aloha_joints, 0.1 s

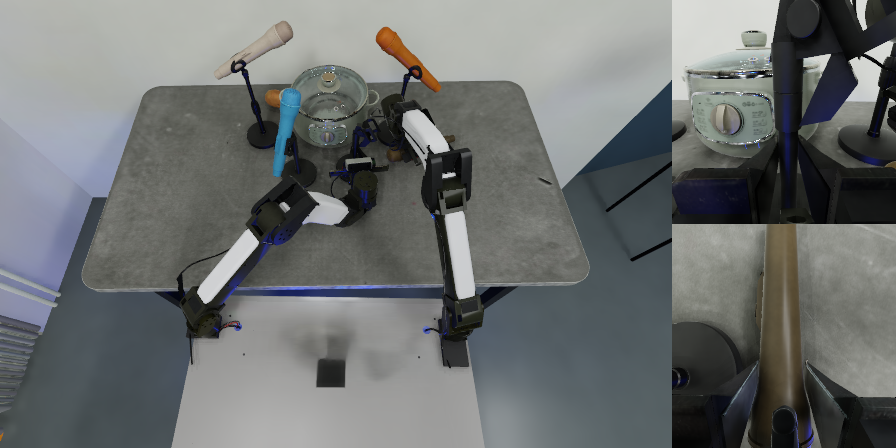R joints 15 144 128 -59 24 83, 543 -238 26, 29 -34 -89, -93 -34 -17, 39. L joints -50 149 93 57 -58 3, 492 -62 87, 99 14 -3, 13 -99 -2, 15. Camera -175 -23 888, 47 1 -88, 1 -100 -1
[-0.881, 2.593, 1.623, 0.996, -1.015, 0.044, 0.18, 0.263, 2.513, 2.227, -1.038, 0.427, 1.451, 0.45]

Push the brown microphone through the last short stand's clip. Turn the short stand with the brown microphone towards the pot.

[-0.907, 2.523, 1.635, 0.931, -1.049, 0.050, 0.00, 0.255, 2.520, 2.362, -1.191, 0.429, 1.357, 0.00]
